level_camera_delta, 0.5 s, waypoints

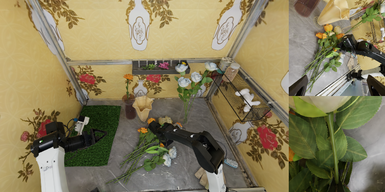R 153 848 388, 28 92 28, 56 8 -83, 0. L -217 571 281, 71 49 51, 62 -77 -12, 94. Camera 877, 0 72 70, 100 0 0

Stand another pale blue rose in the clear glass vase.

R537313512538482468500 L500500500500500500501
